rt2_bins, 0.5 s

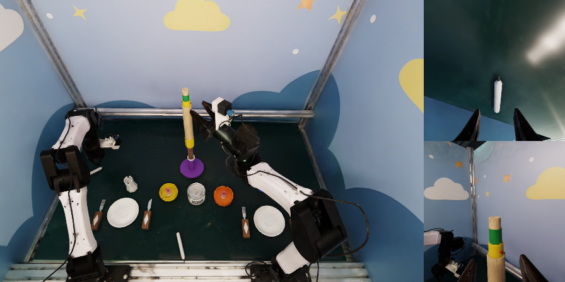R 401 -28 407, 65 69 31, 73 -69 1, 49. L 438 435 66, -12 17 -98, -80 -60 0, 42. Camera -125 -53 885, 64 -2 -77, -1 -100 2

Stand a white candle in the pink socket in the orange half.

0 128 128 128 128 128 128 127 128 130 114 128 127 128 146
